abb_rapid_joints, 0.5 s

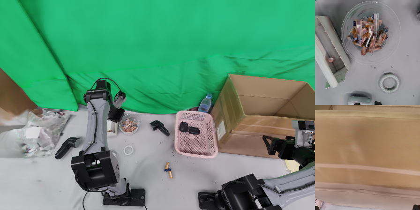R joints -74 67 79 -78 -54 -62, 195 -400 309, 85 1 -53, 1 -100 -1, 92. L joints 14 90 93 -78 8 30, 319 290 215, 27 -6 -96, -29 -96 -2, 15. Camera -66 78 817, 63 1 -78, 4 -100 1
T_ROB_R: MoveAbsJ [-73.8,67.3,79.3,-78.2,-53.8,-61.6], vmax, fine, tool0;
T_ROB_R: g_MoveTo 92.0;
T_ROB_L: MoveAbsJ [13.8,90.1,92.7,-77.8,7.9,30.1], vmax, fine, tool0;
T_ROB_L: g_MoveTo 15.1;

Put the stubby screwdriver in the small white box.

T_ROB_L: MoveAbsJ [13.5,103.1,91.6,-70.0,11.2,51.2], vmax, fine, tool0;
T_ROB_L: g_MoveTo 14.6;
